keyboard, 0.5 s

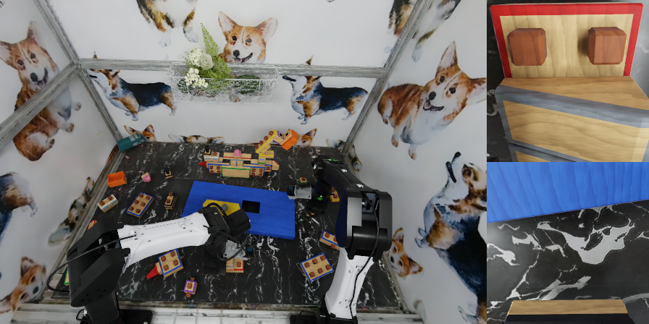R 292 764 424, 1 100 -4, 29 3 96, 64. L -68 750 230, -2 100 -1, -3 -1 -100, 85. Camera 803, 2 76 65, 100 -2 0

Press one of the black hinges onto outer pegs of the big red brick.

R> a112 r50 s41 i3 q5 j1 x41 L> a19 r105 w41 i5 e1 l6
